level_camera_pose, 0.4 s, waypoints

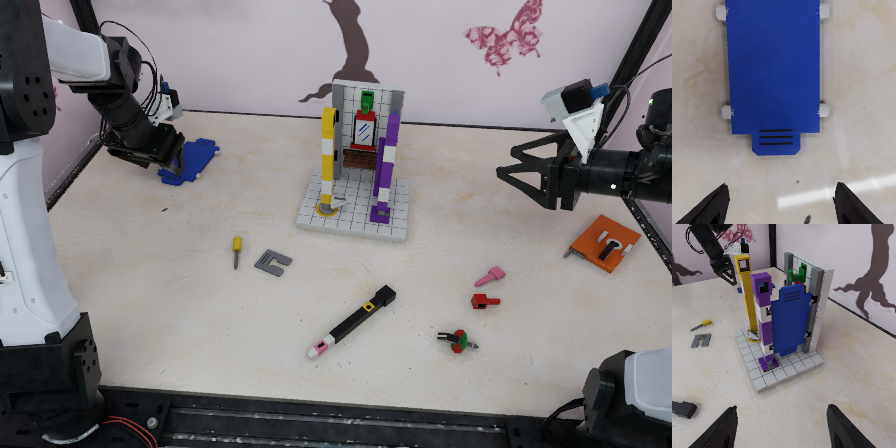R 260 347 495, -78 30 56, 58 -1 81, 59. L -313 485 660, 10 94 34, 96 0 -27, 70. Camera 543, 2 69 72, 100 -3 0
R565587374422530556558499581059 L422621415510594534596500473070

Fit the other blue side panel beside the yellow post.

R565588374423531556559500581060 L421622415508594533597500475071
